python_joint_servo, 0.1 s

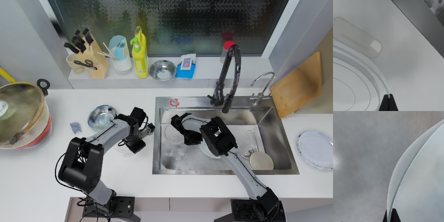R joints 39 161 116 -64 22 42, 361 -106 75, 0 -48 -87, 0 -87 48, 3. L joints -20 93 56 -52 0 26, 250 218 256, 0 0 -100, -73 -68 0, 2. Camera -104 49 1167, 52 3 -85, 3 -100 -2
right.servo_j([0.673, 2.814, 2.024, -1.115, 0.392, 0.735])
right.gripper.move(0.003)
left.servo_j([-0.352, 1.626, 0.970, -0.911, 0.004, 0.459])
left.gripper.move(0.002)

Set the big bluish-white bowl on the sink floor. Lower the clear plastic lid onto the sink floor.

right.servo_j([0.670, 2.744, 1.941, -1.065, 0.422, 0.686])
right.gripper.move(0.000)
left.gripper.move(0.000)
